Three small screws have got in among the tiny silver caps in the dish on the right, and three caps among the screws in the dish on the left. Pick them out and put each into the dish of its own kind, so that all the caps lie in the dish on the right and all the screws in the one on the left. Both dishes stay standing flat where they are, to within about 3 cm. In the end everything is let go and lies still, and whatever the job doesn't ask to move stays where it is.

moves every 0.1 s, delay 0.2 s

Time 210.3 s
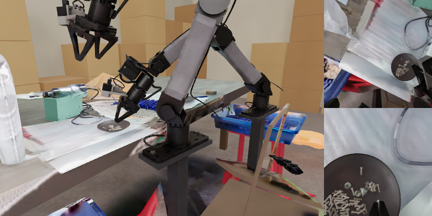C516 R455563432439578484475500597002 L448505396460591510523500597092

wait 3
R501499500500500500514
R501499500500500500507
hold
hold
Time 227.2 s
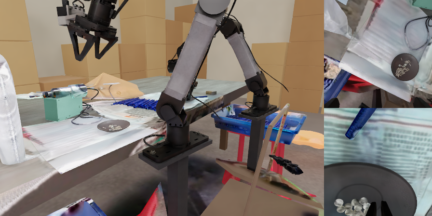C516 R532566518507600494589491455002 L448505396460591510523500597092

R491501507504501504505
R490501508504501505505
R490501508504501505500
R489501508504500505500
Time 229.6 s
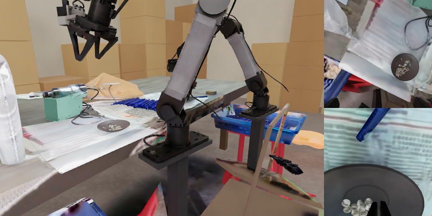C516 R531566520505600496589494454006 L448505396460591510523500597092

R490501507503500505500
R490500507503500505500
R490500507503500505500
R490500507503500505500
R490501507503501505500
R490501507503501505500
R490500507503500505500
R490500507503500505500
R490500507503500505500
R490499507503500505500
R490499507503500505500
R490499507503500505500
R490499507503501505500
R490499507504501505500
R490499507503500505500
R490499507503500505500
R490499507503500505500
R490499507503500505500
R490499507503500505500
R490500507503500505500
R490499507503501505500
R490499507503501505500
R490499507503500505500
R490499507503500505500
R490499507503500505500
R490499507503500505500
R490499507504500505500
R490499507504500505500
R490498507504500505500
R490498507504500505500
R490498507504500505500
R490498507504500505500
R490498507504500505500
R490498507503500505500
R490498507503500505500
R490498507504500505500
R490498507504500505500
R490498507504500505500
R490498507503500505500
R491498507503500505500
R490498507503500505500
R490498507504500505500
R490498507503500505500
R490498507503500505500
R495499503502500502500
R500500500500500500500
R500499500
R499497501
R497492502502500502500
R496488503503500504500
R494481504504500505500
R493474505505500507500
R493470506506500508500
R494465505506500508500
R496468503505500507500
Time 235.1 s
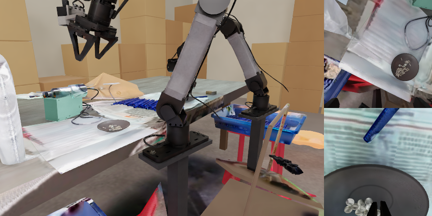C516 R530565521502600498589497454006 L448505396460591510523500597092

R497473502504500506500
R499478501503500504500
R499481500502500503500
R500482500502500503500
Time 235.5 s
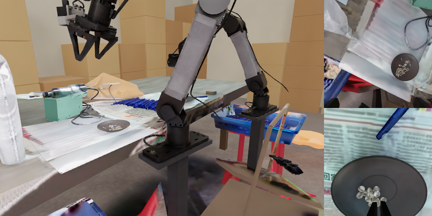C516 R528561522498600502589503454006 L448505396460591510523500597092

R500482500502500503500
R500482500502500503500
R500482500502500503500
R500484499502500503500
R501490499
R503498498
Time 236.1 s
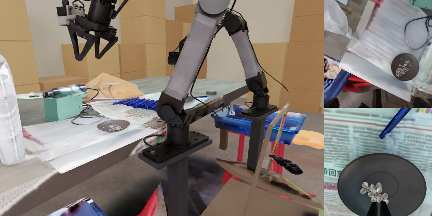C516 R528557523495600504589507454006 L448505396460591510523500597092

R503503497
R503503497
R503503497
R503503497
R503503498
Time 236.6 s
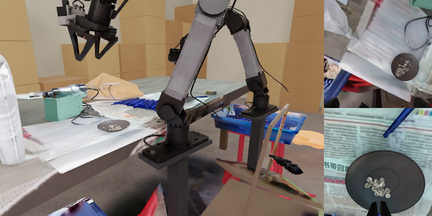C516 R528556523494600505589508454006 L448505396460591510523500597092

R502503498
R501503498
R501503499
R501503499
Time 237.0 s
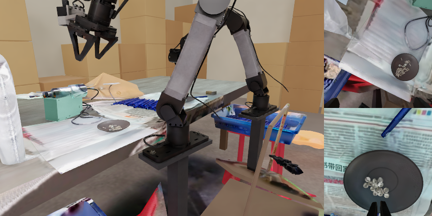C516 R528556522495600504589507454006 L448505396460591510523500597092

R501503499
R501503499
R501502499
R501502499
R500502499
R500502499
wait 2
R499501499500491499500
R499500498501481499500
R498499497501469498500
R497498496502461498500
R495497495502453498500
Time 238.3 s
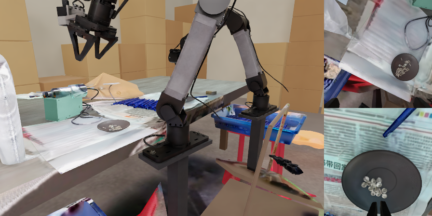C516 R528556522495600504594506466006 L448505396460591510523500597092

R494496495503447498500
R492495495503441499500
R490495494502436500500
R489494493501432503500
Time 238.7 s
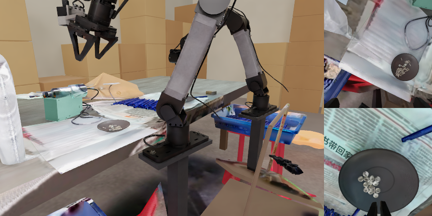C516 R529556521496600503599503511006 L448505396460591510523500597092

R487494493499429505500
R485493492498427508500
R484493493497425510500
R483493494497425514500
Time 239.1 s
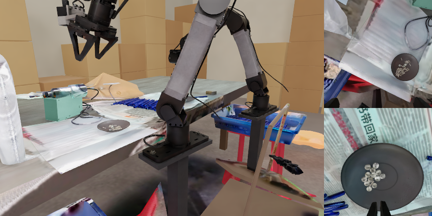C516 R529556519495600499572504569006 L448505396460591510523500597092

R483493495497425516500
R485494496497428519500
R484494496497430521500
R484494495498433523500
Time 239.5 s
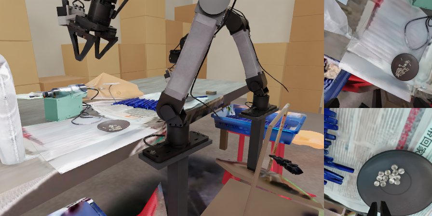C516 R527556517490599489509512599006 L448505396460591510523500597092

R483494495498436524500
R484494494499441524500
R484494495499446524500
R486494495499453523500
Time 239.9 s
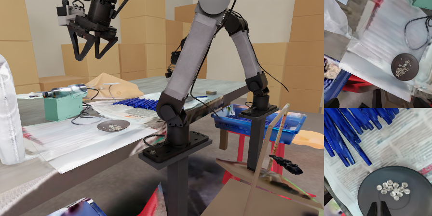C516 R526556516484596478449511585006 L448505396460591510523500597092

R486494495499459522500
R488496496498472516500
R489499496497483510500
R491502497496492506500
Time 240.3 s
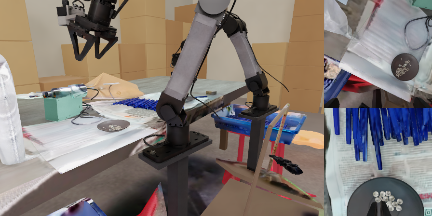C516 R525557515479593470418500557006 L448505396460591510523500597092

R492504498496496503500
R493505498495498502500
R493506498495499501500
R493504498496500502500
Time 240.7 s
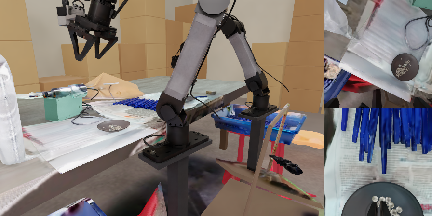C516 R525560515481593467414501552006 L448505396460591510523500597092

R493502498496500502500
R492499499497500503500
R492499499497500502500
R492498499497500503500
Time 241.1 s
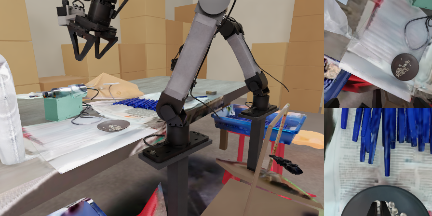C516 R525562514483592466414503551006 L448505396460591510523500597092

R492497499497500503500
R492496499497500503500
R492496499497500503500
R493496499498500503500
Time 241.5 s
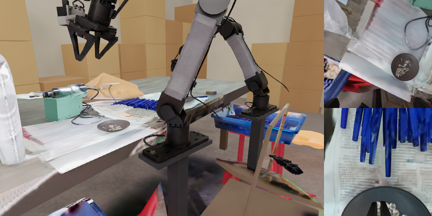C516 R525562514483592465414503551006 L448505396460591510523500597092

R496497498498500502500
R498498498
R498499499
hold
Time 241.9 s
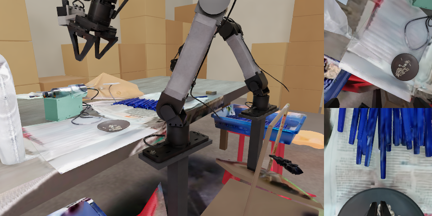C516 R523562514481591464414502551006 L448505396460591510523500597092

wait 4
R501502500
R501504499499500499500
R502506499
R502507499499500498500
R502506499
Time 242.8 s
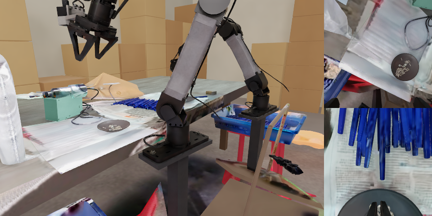C516 R523562514481591463414503551006 L448505396460591510523500597092

R502505499
R502505499500500498500
R502505499
R502505500
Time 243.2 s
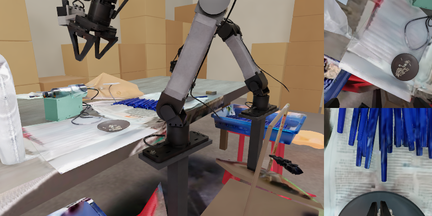C516 R523563514482591462414504551006 L448505396460591510523500597092

R502504500
R502504500
R502503500
R502503501
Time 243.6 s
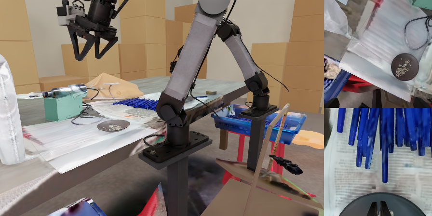C516 R524564513483591461414505551006 L448505396460591510523500597092

R502503501
R502503501
R502503500
R502503500
R502503500
R502503501
R502503501
R502503501
R501502501
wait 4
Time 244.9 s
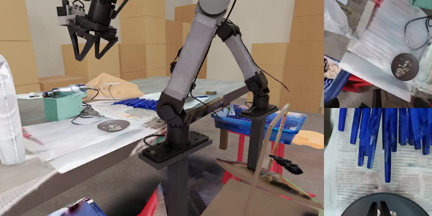C516 R524565513483591462414506551006 L448505396460591510523500597092

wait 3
R498501500
R497503500
R498502501
R499502502
R500502504
R501502506
R501503507
R502503507501500500500
R502503509
R502503509502500500500
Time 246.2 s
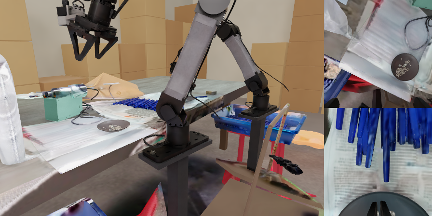C516 R524565514483591462414506551006 L448505396460591510523500597092

R503503510
R503503510503500500500
R503503511503500500505
R503503512503500500505
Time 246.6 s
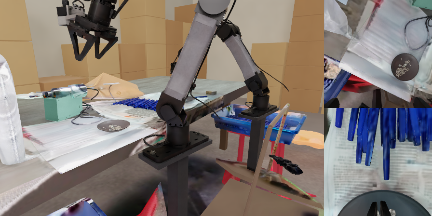C516 R525565514483591462415506552006 L448505396460591510523500597092

R504503512503500500500
R503502513503500500500
R504502513503500500500
R504502514504500500500
